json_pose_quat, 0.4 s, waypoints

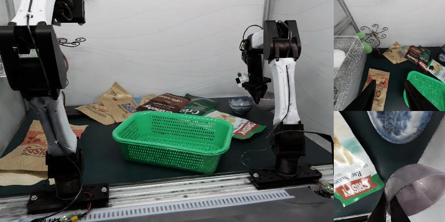R 404 -408 108, 3 -22 -97, 29 -93 22, 4. L 277 293 441, 85 -4 -52, -5 -100 0, 56. Camera -674 168 507, 92 -16 -36, -17 -98 0
{"right": {"position": [0.404, -0.408, 0.108], "rotation": [0.113, 0.983, 0.148, -0.002], "gripper": 0.004}, "left": {"position": [0.277, 0.293, 0.441], "rotation": [0.014, 0.871, -0.020, 0.490], "gripper": 0.056}}

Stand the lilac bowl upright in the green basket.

{"right": {"position": [0.359, -0.369, 0.139], "rotation": [0.120, 0.978, 0.171, 0.014], "gripper": 0.000}, "left": {"rotation": [0.015, 0.871, -0.021, 0.490]}}
